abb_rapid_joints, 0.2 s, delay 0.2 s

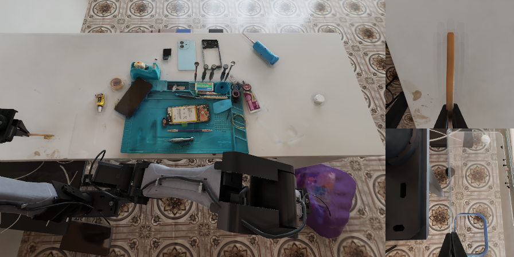R joints 81 123 81 -16 -3 -8, 66 198 5, 3 52 -86, 100 -1 2, 2. L joints 44 101 69 -56 0 -45, 222 534 47, 0 2 -100, 100 -2 0, 6. Camera 34 -26 607, 34 -2 -94, -1 -100 1
T_ROB_R: MoveAbsJ [81.5,123.0,81.1,-16.3,-2.6,-8.3], vmax, fine, tool0;
T_ROB_R: g_MoveTo 1.8;
T_ROB_L: MoveAbsJ [44.3,101.4,69.1,-56.4,-0.1,-44.6], vmax, fine, tool0;
T_ROB_L: g_MoveTo 6.3;

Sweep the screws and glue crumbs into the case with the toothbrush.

T_ROB_R: MoveAbsJ [82.1,119.3,81.8,-18.3,-4.9,-8.5], vmax, fine, tool0;
T_ROB_R: g_MoveTo 0.0;
T_ROB_L: MoveAbsJ [44.3,101.5,69.1,-56.4,-0.1,-44.6], vmax, fine, tool0;
T_ROB_L: g_MoveTo 0.0;
